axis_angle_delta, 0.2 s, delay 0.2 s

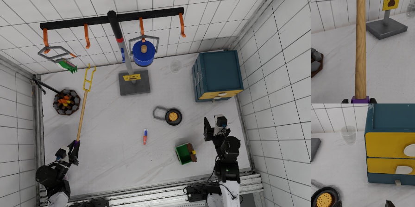R 355 -338 231, 90 6 -43, 3 -100 -7, 46. L 336 305 135, 83 -49 -27, -50 -86 2, 20. Camera 283 -74 1164, 19 -3 -98, -14 -99 0

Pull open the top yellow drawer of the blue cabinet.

right position: 3.0 -4.2 -0.3; rotation: -0.28 -0.93 -0.23 3.8; gripper: 5.6
left rotation: -0.45 0.75 0.49 0.1; gripper: 0.9
